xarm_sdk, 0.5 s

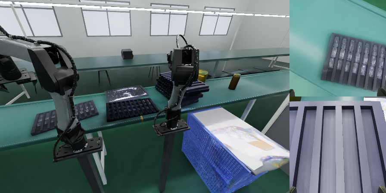R 208 -446 197, 10 -70 -71, -99 -11 -4, 93. L 210 480 271, 50 26 -83, 48 -88 1, 93. Camera -446 49 509, 83 -25 -50, -28 -96 0
right.set_servo_cartesian([207.9, -445.7, 197.1, -177.2, -44.6, -85.8])
right.set_gripper_position(844)
left.set_servo_cartesian([209.9, 479.9, 271.3, 179.2, -34.3, 28.9])
left.set_gripper_position(847)

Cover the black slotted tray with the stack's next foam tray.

right.set_servo_cartesian([206.8, -446.3, 182.7, -177.2, -44.9, -85.5])
right.set_gripper_position(850)
left.set_servo_cartesian([209.9, 479.9, 271.3, 179.3, -34.2, 28.8])
left.set_gripper_position(850)
